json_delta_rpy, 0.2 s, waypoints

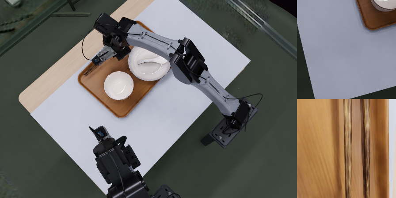R 542 -105 32, 23 12 -96, 97 -9 22, 4. L 212 174 292, 46 -13 -88, -26 -97 1, 28. Camera 92 154 1175, 18 -18 -97, -72 -70 0

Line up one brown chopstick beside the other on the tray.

{"right": {"position": {"x": 8.8, "y": -1.8, "z": 1.9}, "rotation": {"roll": -0.4, "pitch": -2.4, "yaw": 3.6}, "grip": 0.00}, "left": {"position": {"x": -0.3, "y": 0.6, "z": -0.3}, "rotation": {"roll": 0.3, "pitch": -0.1, "yaw": 0.0}, "grip": 0.31}}
